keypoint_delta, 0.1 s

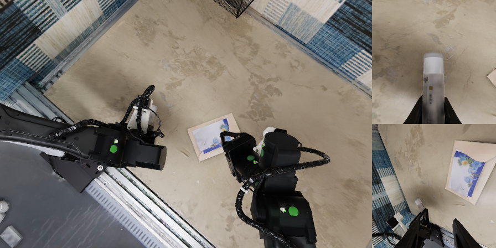R 108 592 87, -32 74 59, 34 67 -66, 45. L -113 699 153, 19 81 56, 96 -3 -28, 24. Camera 771, 1 98 22, 100 -1 0

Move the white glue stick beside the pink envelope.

R514488477456468493463487504 L500497496509494497559494491
